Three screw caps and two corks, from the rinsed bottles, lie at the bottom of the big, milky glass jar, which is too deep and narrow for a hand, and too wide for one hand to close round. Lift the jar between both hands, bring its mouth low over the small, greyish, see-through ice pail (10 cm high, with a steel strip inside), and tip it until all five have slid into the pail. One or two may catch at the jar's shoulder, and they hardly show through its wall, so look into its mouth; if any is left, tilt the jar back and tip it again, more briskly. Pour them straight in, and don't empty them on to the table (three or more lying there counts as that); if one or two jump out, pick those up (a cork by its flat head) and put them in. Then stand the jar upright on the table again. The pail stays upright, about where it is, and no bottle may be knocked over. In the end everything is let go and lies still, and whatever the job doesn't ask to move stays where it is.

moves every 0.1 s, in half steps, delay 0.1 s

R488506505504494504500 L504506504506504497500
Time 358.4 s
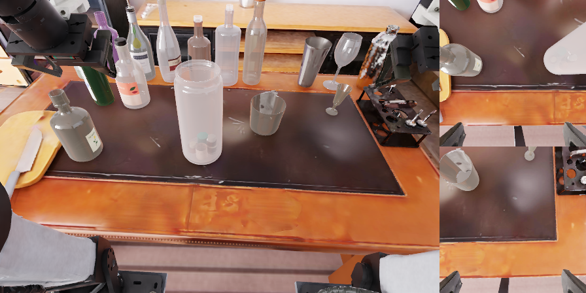C547 R580557340503589546600500494093 L443558346505590544600497495093

R475510512509488509500 L511510509509508493500
R452520525518478516500 L522520520519516486500
R433520537528468521500 L531518533530522481500
R420520548535462525500 L534520543538526478500
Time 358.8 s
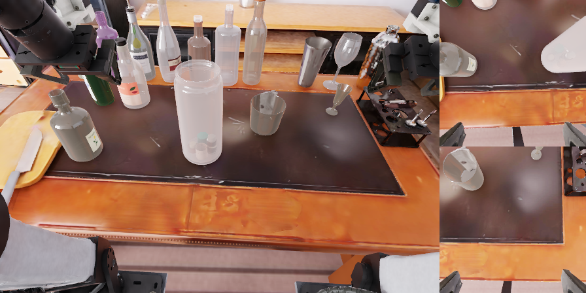C547 R576562342495588548600506499093 L445564346512589544599492491093

R417516558539458526500 L537514551544530478500
R439502550532468521500 L531498547539524484500
R439502552532466521500 L531496551541526484500
R433502555534464523500 L531498553542526482500
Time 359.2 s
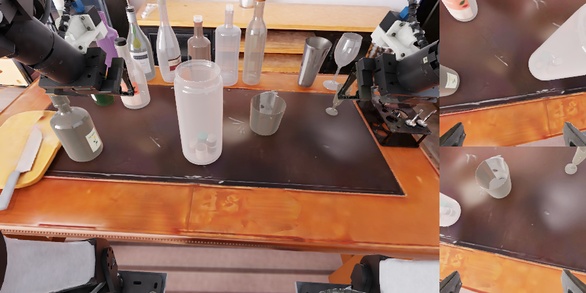C547 R567567348478580556597516515093 L449570350524582552597484480093

R440504542528468519500 L526500542537522484500
R436506544530466521500 L528500543537524484500
R433506551534464523500 L531498547542526482500
R442508542528468519500 L526496540537522486500
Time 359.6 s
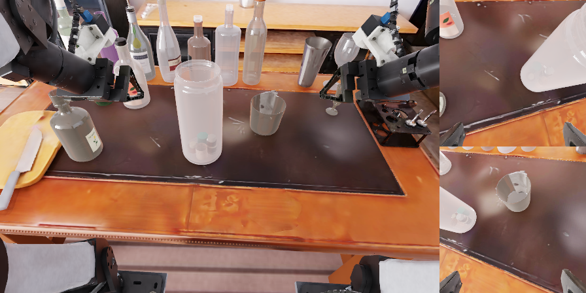C547 R559572354462571560592523531093 L453575355536573558593479469093

R438510544528466521500 L528498540539524484500
R432508549532464523500 L530494543544528482500
R443506536526468520500 L524492536537524484500
R437508536528466521500 L526496536539526484500
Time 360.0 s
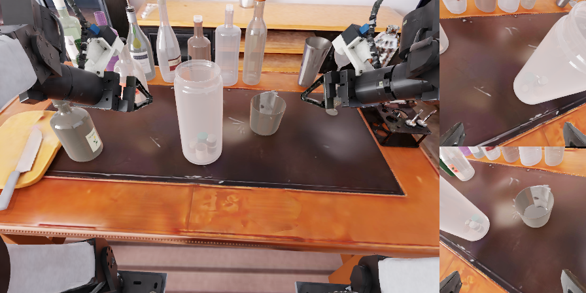C547 R551578360447561559584528546093 L456581358547563562588475459093

R433504539533464525500 L528496540542528482500
R421512540537458529500 L532510537544530480500
R417516538537454531500 L532512535546532477500
R419506536539454532500 L531500533550534477500
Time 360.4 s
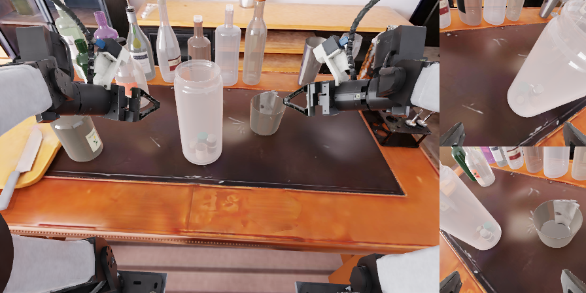C547 R542584365432547556572531562093 L460587362559550563580472447093

R419496532541454532500 L531490531552534477500
R420490526541454532500 L531484525552536479500
R422488522541452532500 L530482519552536479500
R423490515541452532500 L529482513550536479500
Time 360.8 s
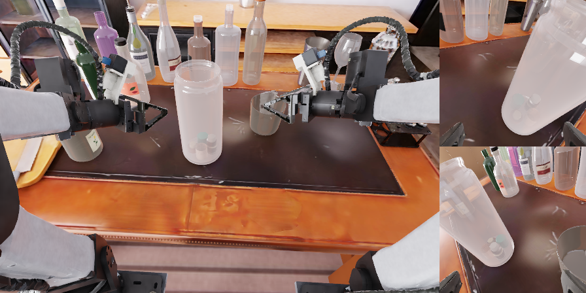C547 R531588371416528546553530579093 L464592366572532561569474432093

R425492511541452530500 L529482507548536479500
R426494503539450526500 L528482503548538481500
R432494501539450524500 L528480499547538485500
R452480499534462519500 L524474494539532490500
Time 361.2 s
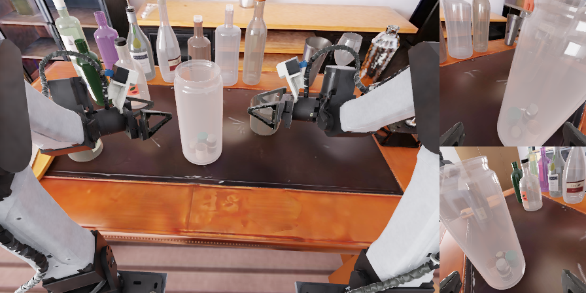C547 R520593373405511529531524592093 L467595369583514554556478420093

R460480498534466515500 L521476490536528495500
R465482493529470511500 L521482488534528497500
R464492497527470509500 L521494488528526497500
R465502493519474506500 L521498488522524498500
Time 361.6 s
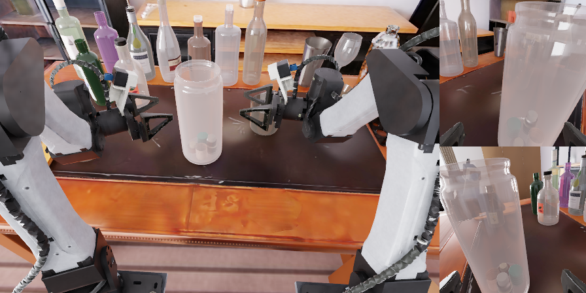C547 R514593374401501516516513598093 L469595369588505547547486413093

R477500492513482505500 L515488489520518500500
R483498492512486503500 L513486489518516500500
R485500495510488503500 L511490493516514502500
R482508498508488501500 L512498495514514501500
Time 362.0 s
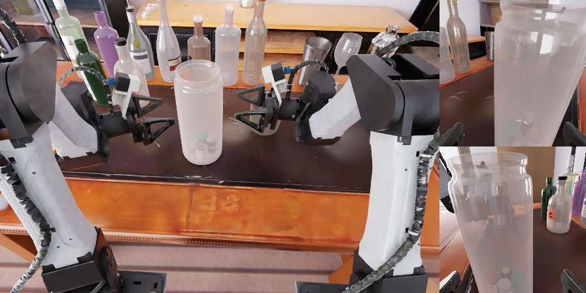C547 R512593373400498508508506599093 L471595368591502542542491410093

R480514498506486501500 L512500495514514501500
R480514496506486501500 L512502495512514501500
R484512498504488502500 L509498493512512501500
R490510497502492500500 L508490495512510503500
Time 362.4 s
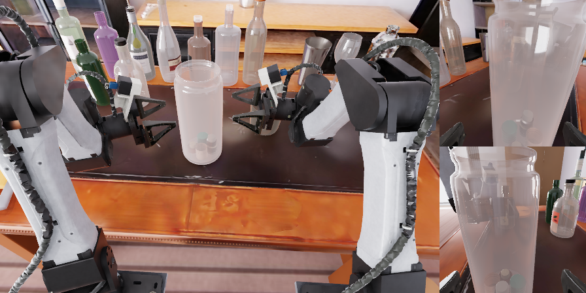C547 R509595373400497503503502600093 L472597368593500538538494408093

R492504497 L506492495510506503500
R494502499 L506492495506506501500
R494502501 L506494495506504501500
R494500501 L506494495506504501500
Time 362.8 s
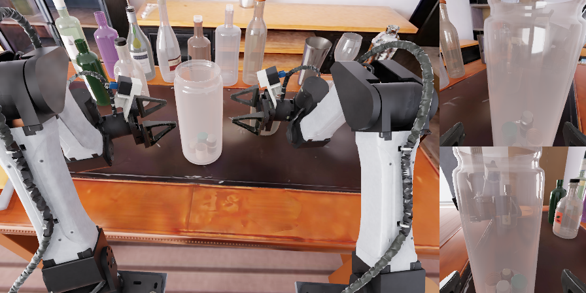C547 R509596373400497501501502600093 L472596368593500537537496407093

R494500501 L506496497504504502500
R494500501 L504496498
R494500501 L504498498
R494500501 L504496498
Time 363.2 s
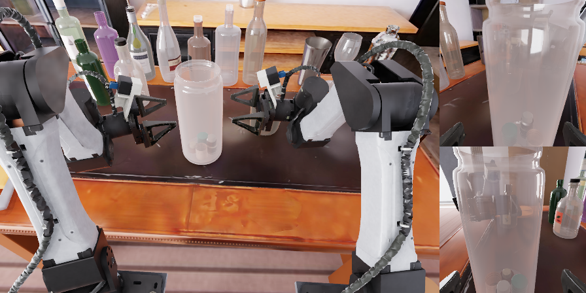C547 R509596373400497501501502600093 L472596368593499537537496407093

R494500501 L504496498
R496502502 L504496498
L504496498
L504496498
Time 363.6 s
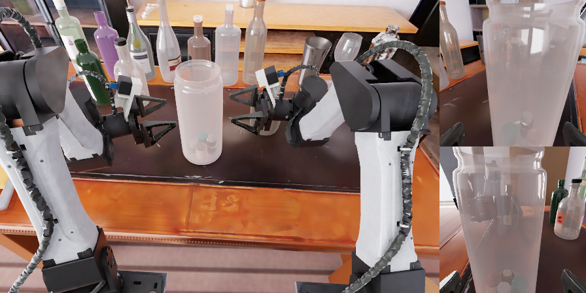C547 R508596373400497500500501600093 L472596368593500537537496407093

L504496498
L502496498
hold
hold
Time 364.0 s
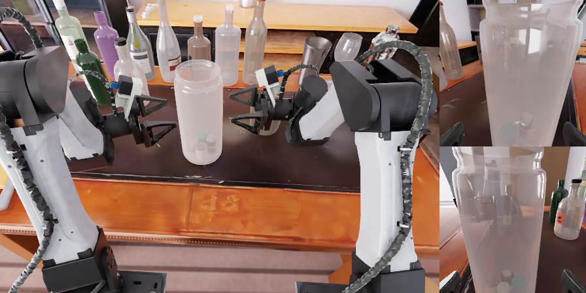C547 R508595373400497500500501600093 L473596368594500535535496407093

hold
R492506499498498500500 L508500501502504500500
R482508496500496500500 L514504503502506500500
R469510493500492500500 L526506503504508500500
R461510492500492500500 L533514505500510500500
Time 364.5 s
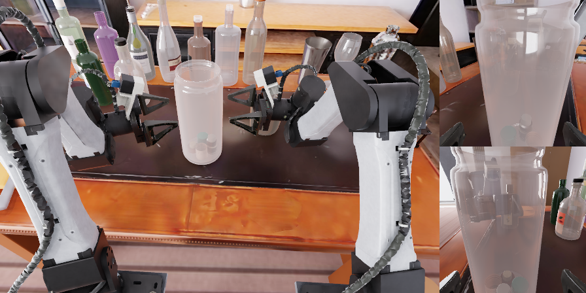C547 R506596372400497498498501600093 L475595368595499532532499405093

R459508492500492500500 L535516505498510498500
R461510492500492500500 L535516507498510498500
R467508495500494500500 L531516507496508498500
R472508499498496500500 L527514505496506498500
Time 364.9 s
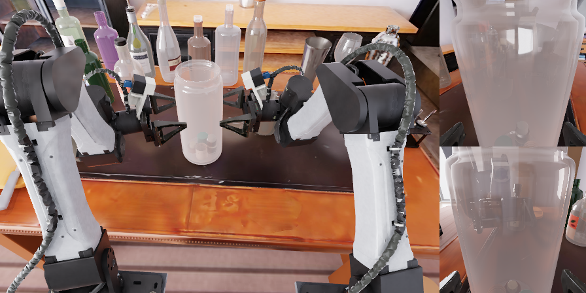C547 R499597370400498492492500600093 L481597368597499525525500403093

R475506494498496500500 L522508500498506500500
R477504490498494500500 L518510498496506498500
R477504486498494500500 L514512497494504499500
R474504482498492500500 L516512494494506499500
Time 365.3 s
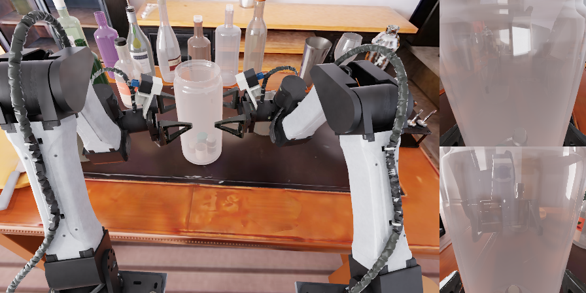C547 R497598370400497491491501600093 L483597368597499523523501403093

R472504477500490500500 L519512492494506501500
R467504473500488498500 L521512490494508501500
R465504469498486498500 L525512490494508499500
R463504465498486498500 L527512487494510499500
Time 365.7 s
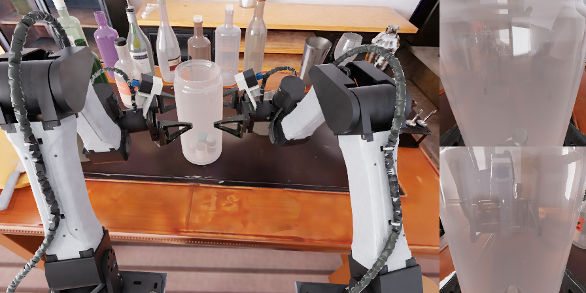C547 R497598370400497491491500600094 L483597369597499523523501403093

R463504465498486498500 L527512487494510499500
R463504465498486498500 L527512487494510499500
R465502465498486498495 L527512487494510501486
R465502467498486498495 L527512487494510501486
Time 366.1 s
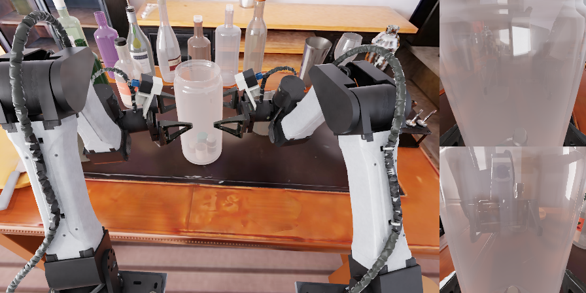C547 R497598370400497491491500600094 L483597369597499523523501403093

R463502467498486498495 L527512487494510499487
R463502467498486498505 L527512487494508499490
R465502467498486498500 L527512485494510499490
R465502467498486498500 L527512487494510499490
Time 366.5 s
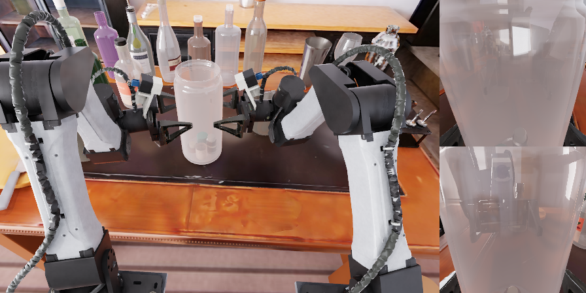C547 R497598371400497491491500600094 L483597369597499523523501403093

R465502467498486498500 L527512487494510499490
R465504465498486498500 L527512487494510501490
R463502465498486498500 L527512485494510501490
R465502467498486498500 L527512487494510501490
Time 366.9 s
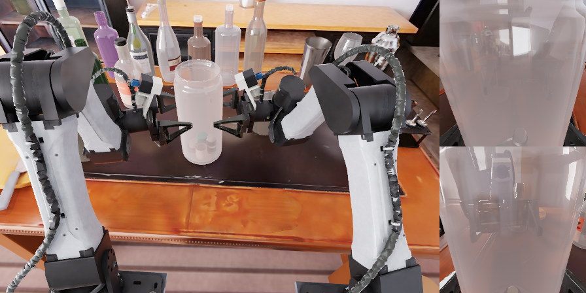C547 R497598371400497491491500600094 L483597369597499523523501403093

R465502465498486498500 L527512485494508499490
R465502465498486498500 L527512485494508499490
R465502465498486498500 L527512485494510499490
R465478465504488502500 L529492485500510500490
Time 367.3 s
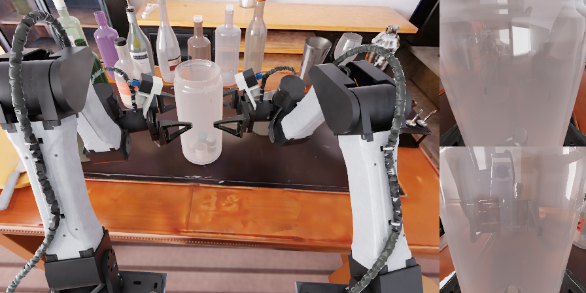C547 R497598371400497491491500600094 L483597369597499523523501403093

R463456467510488503500 L529474485508508501490
R468428465508490503500 L536450482504512500490
R472402462507494505500 L544428482498514498490
R480398462492496505500 L552420481487516495490
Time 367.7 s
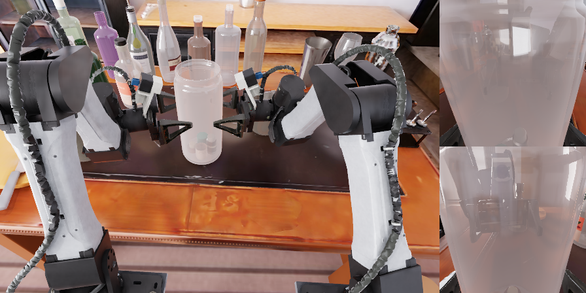C547 R497596370400497491491504600094 L484595369597499523523498403093

R488402461482498502500 L558422480477518492490
R496416462470498501500 L565436482465520491490
R501428464462500500500 L570446479459520492490
R507434463460502502500 L574450477455522492490
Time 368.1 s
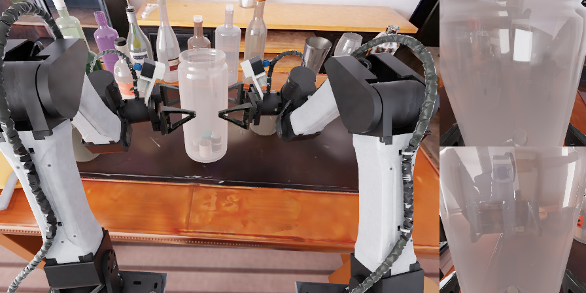C547 R501590369400497495495521598093 L488589368598499519518480404093

R510434463460502502500 L578448474457522492490
R514440462460506502500 L584452474457524494490
R518442462462506502500 L586452472459526494490
R520446462462508504500 L587456469459528496490
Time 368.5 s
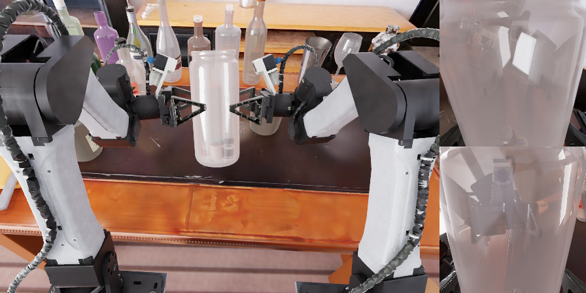C547 R509588367400498502501547588093 L495587366599500513512454412093

R523452464462508504500 L588460471459528496490
R523458464462508504500 L589468469458528498490
R523460464462508504500 L591472469458528498490
R523464466464510505500 L591480469456528500490
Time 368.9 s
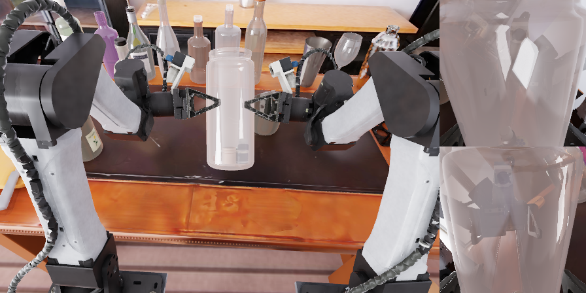C547 R517587364401499512508567573093 L504587365600500505504434425093

R523468468464510505500 L591486469456530500490
R525476469462510506500 L593492467454530502490
R527480469460510506500 L595494467452530503490
R527482467459508508500 L595494463450530505490
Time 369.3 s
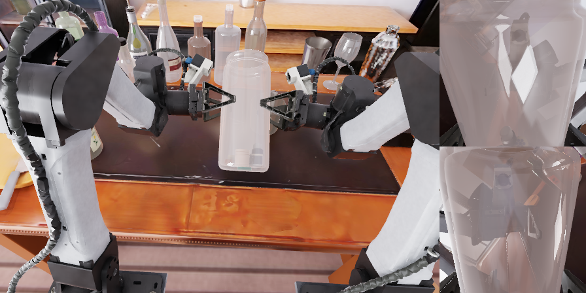C547 R526587362402500522512583555093 L513588364600502497500418443093

R523484470461506508500 L591492463454528506490
R507480473473500507500 L577490464466524505490
R500480474476498506500 L571490465470524503490
R498480476480498506500 L567490463474522502490
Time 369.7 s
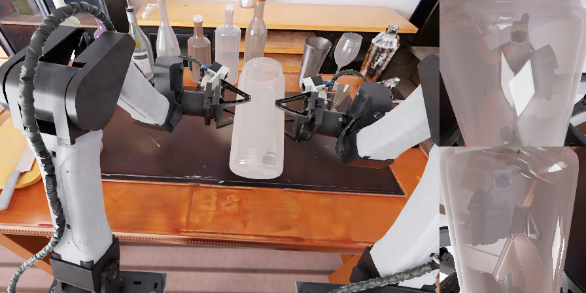C547 R533589360404501528512593535093 L519589363600503491500408461093

R498482474482498504500 L567488463474524502490
R496478476486496503500 L565484462480522502490
R488474479494494503500 L557480464488522499490
R486476477496492502500 L557484462490520499490
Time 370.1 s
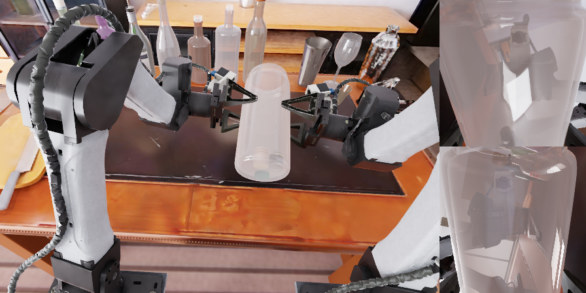C547 R536590359405503532510597523093 L523590362599504489501404473093

R488480477494492503500 L557486462486522499490
R490480475492490503500 L561486462484522502490
R490476475494490503500 L560482460484522502490
R486474475500488502500 L556480460492520499490
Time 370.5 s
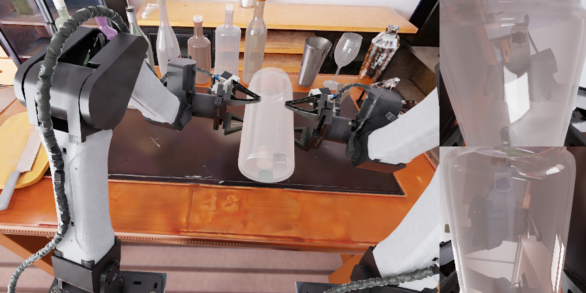C547 R539591359406503533509599514093 L525592362599505487503402482093

R480472476506488499500 L550478461498520496490
R476472478510488499500 L547478463502520496490
R474470478512488499500 L545476464504520496490
R474468480514486499500 L543474464506518495490
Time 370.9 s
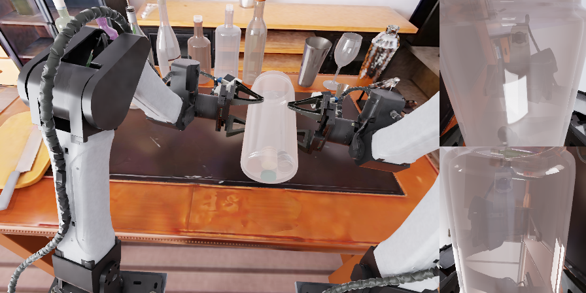C547 R539592359406504534508599510093 L526592362599506486504401486093

R474468480514486499500 L543474464506518495490
R474468480516486498500 L543474464505518493490
R474468480516486498500 L543474464507518493490
R474466480516486498500 L543472464507518493490
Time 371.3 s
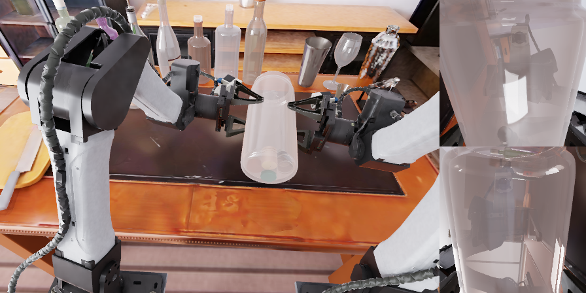C547 R539592359406504534508599509093 L526592362599506486504401487093

R474466480516486498500 L543472464507518493490
R472466479516486498500 L543472464508520495490
R475462486506488499500 L545474468494520497490
R475456494496488502500 L546474474482520500490
R478456504482488504500 L550472481470522503490
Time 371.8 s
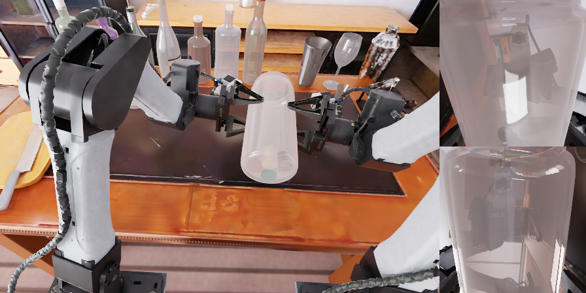C547 R540592359406505534507600506093 L526592362599506486504401490093

R481456508475488506500 L551474487460522506490
R478452504471488509500 L549472485456524506490
R474452499469488509500 L546472479456524506490
R471454493477488508500 L543472472464522503490
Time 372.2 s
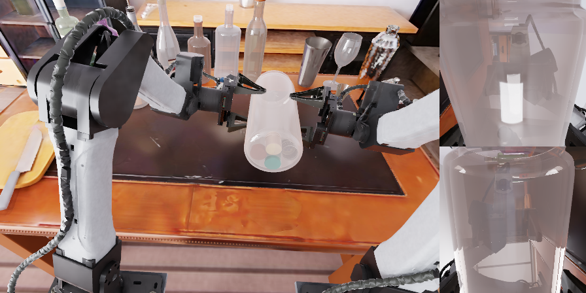C547 R541590364406508534504599488093 L528591367599506484508401508093

R469450489485486508500 L541470470472522501490
R469450487493486507500 L539468468480522500490
R469446487495486507500 L539466468482522500490
R467442487499484506500 L539462470484522498490
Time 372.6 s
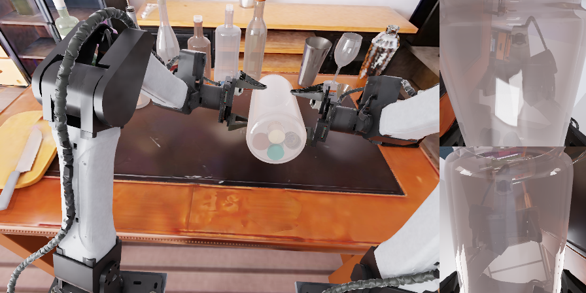C547 R542590365407510535501597475093 L528590368598507484511403521093

R467442487499484506500 L539460470486522497490
R467440489499484506500 L539460470488522497490
R467440489499484506500 L539458470488522497490
R467444489499484506500 L539460470487522495490
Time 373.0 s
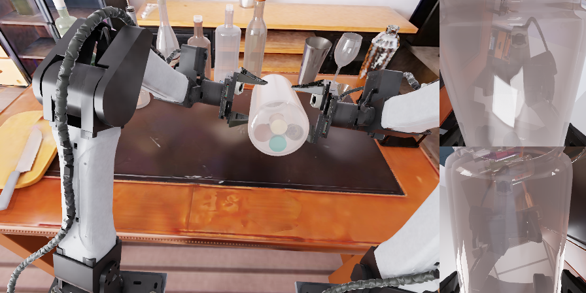C547 R542588367407511534499595468093 L529588369598508483512405528093

R467446487499484506500 L537462470487522495490
R467450489497482506500 L537464470487522495490
R465450489497482508500 L538462472487522495490
R465452491497482508500 L538462472487522495490
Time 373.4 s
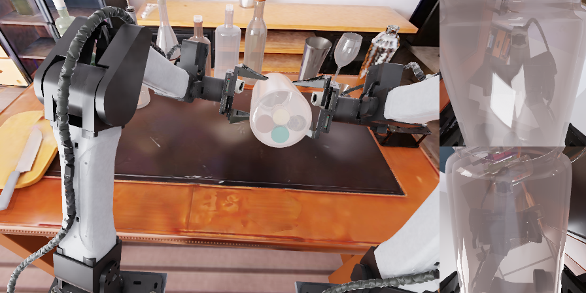C547 R543585368407513534499592462093 L529586371598507483513407534093

R465462489495482511500 L537468470486522497490
R465464491493482511500 L537468470484522498490
R465462491493482513500 L538466472486520497490
R465460491495482513500 L538464472486520497490
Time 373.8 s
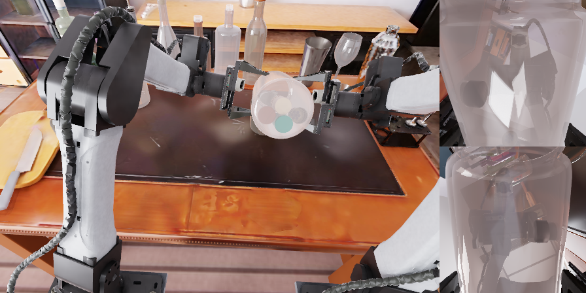C547 R543584370407514533497589455093 L529585373598508482514410541093

R463458491495482513500 L538464472488520497490
R463456493493482513500 L540462472485520495490
R463456493493482513500 L540460472485520495490
R463456493493482513500 L540462472485522495490
